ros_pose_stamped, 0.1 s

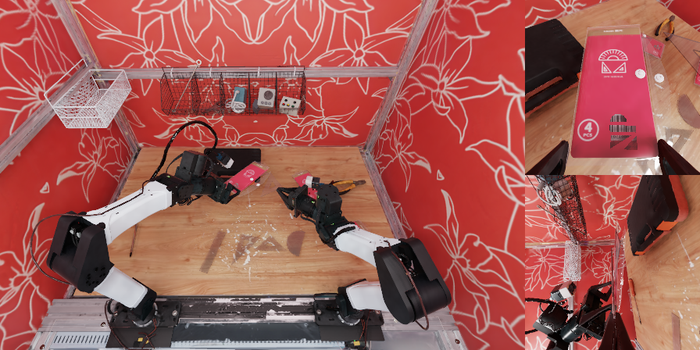R 319 -112 195, 67 73 -14, -10 -10 -99, 1. L 347 66 180, 49 -57 -66, -66 -74 14, 80. Camera -197 -51 848, 67 0 -74, -1 -100 0
right_pose: {position: {x: 0.3193, y: -0.1117, z: 0.1947}, orientation: {x: -0.702, y: 0.274, z: -0.234, w: 0.614}}
right_gripper: {position: 0.0009}
left_pose: {position: {x: 0.3472, y: 0.0660, z: 0.1803}, orientation: {x: 0.861, y: -0.299, z: 0.357, w: 0.206}}
left_gripper: {position: 0.0798}

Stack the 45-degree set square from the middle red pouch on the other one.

right_pose: {position: {x: 0.3026, y: -0.1140, z: 0.1771}, orientation: {x: -0.740, y: 0.239, z: -0.218, w: 0.590}}
right_gripper: {position: 0.0000}
left_gripper: {position: 0.0391}
